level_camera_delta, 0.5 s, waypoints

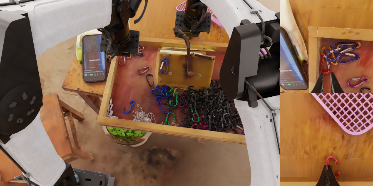R 124 547 437, 2 99 13, 99 0 -15, 3. L -92 508 360, -7 97 24, 99 10 -8, 14. Camera 554, -7 92 40, 100 8 0

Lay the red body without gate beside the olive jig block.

R502495504503501500497 L500500500500500500501
